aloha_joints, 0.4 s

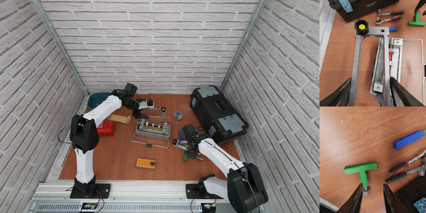R joints 21 69 38 -47 9 -51, 210 -249 65, 24 -6 -97, 91 -32 24, 40. L joints -24 119 106 -52 32 62, 416 21 167, 12 -63 -77, -99 2 -17, 64. Camera -123 -59 886, 64 0 -77, 0 -100 1
[-0.425, 2.078, 1.852, -0.902, 0.552, 1.077, 0.74, 0.370, 1.204, 0.664, -0.821, 0.148, -0.885, 0.45]

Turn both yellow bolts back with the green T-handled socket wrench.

[-0.457, 2.037, 1.800, -0.979, 0.618, 1.198, 0.26, 0.359, 1.304, 0.685, -0.868, 0.160, -0.940, 0.45]
